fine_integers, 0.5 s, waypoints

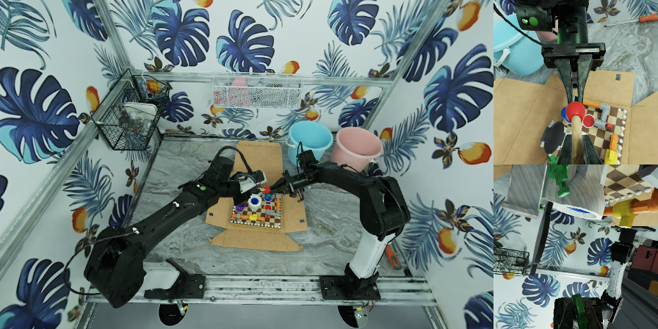R 313 -33 167, -19 93 -30, -93 -27 -24, 10. L 278 32 230, 35 -79 -51, -94 -25 -25, 10. Camera -135 84 854, 64 -2 -76, 0 -100 3
31319,-3293,16695,-17117,10692,10185,1020,27809,3196,22995,18156,-16026,12474,983

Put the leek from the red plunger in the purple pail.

32164,-4640,15405,-17076,10712,10196,330,27902,3227,23387,18140,-16031,12624,0
